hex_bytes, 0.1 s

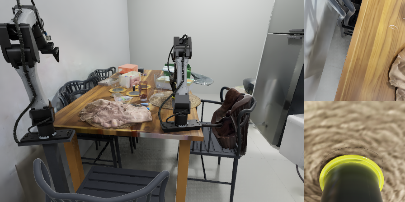R 176 389 1160, -1 100 -1, 95 2 31, 52. L -548 137 927, -5 89 46, 99 -2 15, 93. Camera 451, 0 37 93, 100 0 0

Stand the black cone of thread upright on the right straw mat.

8068027FD800800800715800800800800800800000
